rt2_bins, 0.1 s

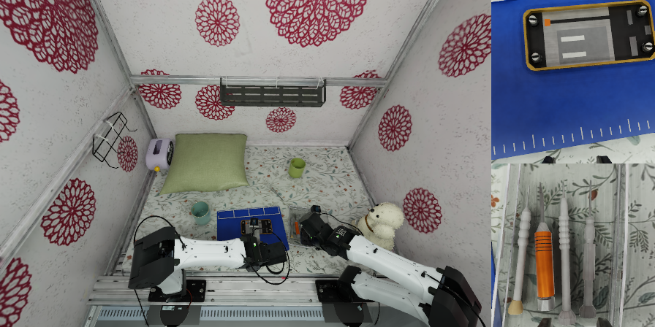R 193 -196 65, 50 2 -86, -8 -99 -7, 28. L 134 33 78, 50 -4 -86, -6 -100 1, 28. Camera -132 71 868, 66 -1 -75, 0 -100 2

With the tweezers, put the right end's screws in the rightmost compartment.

0 135 132 133 127 128 135 177 128 128 128 128 128 128 177
